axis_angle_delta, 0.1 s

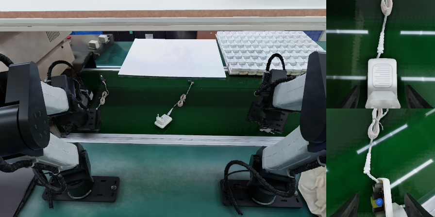R 251 -330 27, 47 -31 -83, -52 -85 3, 67. L 237 290 17, 52 0 -85, 2 -100 1, 67. Camera -246 -4 554, 72 4 -69, 4 -100 -2

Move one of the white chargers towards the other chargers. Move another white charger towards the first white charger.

right position: 0.8 0.0 -0.7; rotation: 0.42 -0.39 0.82 2.4; gripper: 6.6
left position: 1.5 0.1 -0.2; rotation: 0.27 -0.96 0.00 2.6; gripper: 6.6
